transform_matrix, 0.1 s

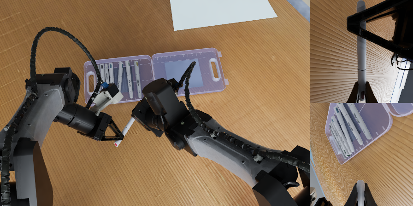R 363 42 69, 47 50 -73, -44 -58 -68, 10. L 298 96 79, -25 -69 -69, -41 -57 71, 11. Camera 76 22 798, 39 -4 -92, -10 -99 0
right matrix: 0.769 -0.438 0.466 0.363 -0.637 -0.583 0.504 0.042 0.050 -0.685 -0.727 0.069; gripper: 0.010
left matrix: 0.878 -0.411 -0.246 0.298 -0.458 -0.567 -0.685 0.096 0.143 0.714 -0.686 0.079; gripper: 0.011

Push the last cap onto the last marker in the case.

right matrix: 0.787 -0.429 0.443 0.362 -0.616 -0.576 0.537 0.047 0.025 -0.696 -0.718 0.070; gripper: 0.000
left matrix: 0.851 -0.474 -0.225 0.301 -0.490 -0.565 -0.664 0.100 0.187 0.676 -0.713 0.078; gripper: 0.000
